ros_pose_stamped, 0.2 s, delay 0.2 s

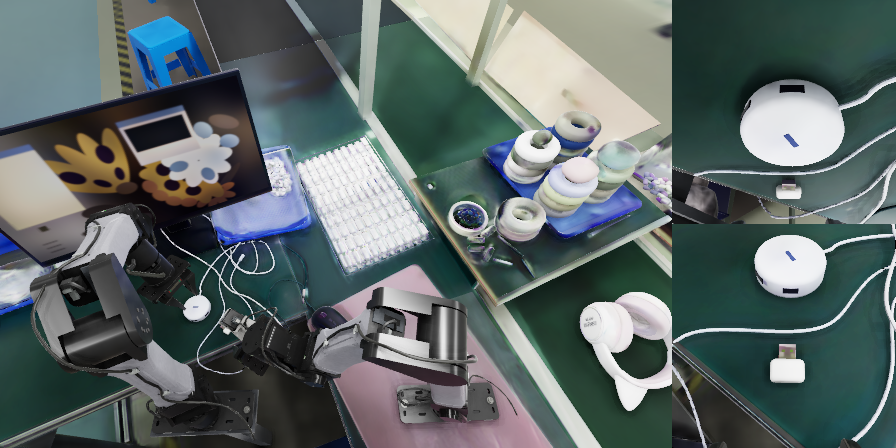R 142 177 42, 42 70 -58, 86 -51 2, 53. L 223 309 78, -16 -26 -95, 85 -52 0, 37. Camera -110 -28 834, 57 -1 -82, -3 -100 -1
right_pose: {position: {x: 0.1418, y: 0.1771, z: 0.0416}, orientation: {x: -0.770, y: -0.444, z: -0.402, w: 0.221}}
right_gripper: {position: 0.0531}
left_pose: {position: {x: 0.2227, y: 0.3086, z: 0.0779}, orientation: {x: 0.862, y: 0.482, z: -0.138, w: 0.075}}
left_gripper: {position: 0.0372}

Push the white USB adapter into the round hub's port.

right_pose: {position: {x: 0.1485, y: 0.1857, z: 0.0499}, orientation: {x: -0.770, y: -0.432, z: -0.411, w: 0.226}}
right_gripper: {position: 0.0536}
left_gripper: {position: 0.0384}
